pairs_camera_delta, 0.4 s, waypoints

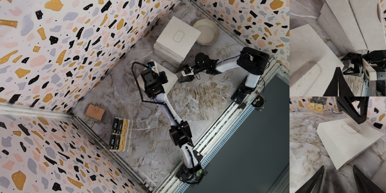R 228 -127 1174, -84 40 37, -39 -92 9, 69. L 117 -141 1103, 46 -53 71, 74 -22 -64, 0. Camera 1164, 0 -16 -99

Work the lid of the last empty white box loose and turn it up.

R: position x=+0 y=+0 z=+0 rotation rx=+0.1 ry=+0.0 rz=+0.1 grip=+1 | L: position x=+6 y=+15 z=+43 rotation rx=-3.0 ry=+1.5 rz=+0.8
